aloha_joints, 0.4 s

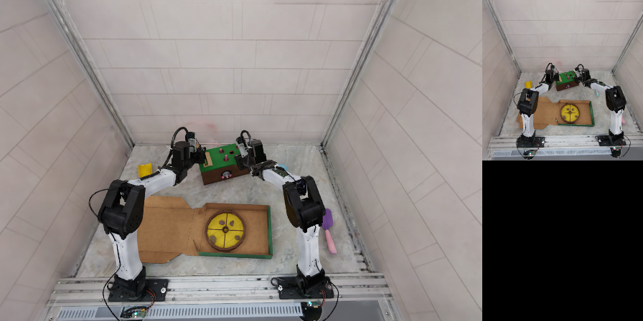R joints 21 120 87 1 -11 -6, 541 -66 133, 71 47 -53, -55 84 1, 34. L joints -18 114 77 17 0 -11, 560 117 169, 89 -30 -35, 25 95 -18, 30. Camera -122 -58 893, 64 -2 -77, -2 -100 1
[-0.313, 1.998, 1.348, 0.289, -0.003, -0.192, 0.32, 0.360, 2.093, 1.515, 0.015, -0.196, -0.103, 0.37]

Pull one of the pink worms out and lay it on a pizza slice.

[-0.448, 2.021, 1.438, 0.284, -0.034, 0.321, 0.32, 0.362, 2.095, 1.509, 0.030, -0.206, -0.106, 0.36]
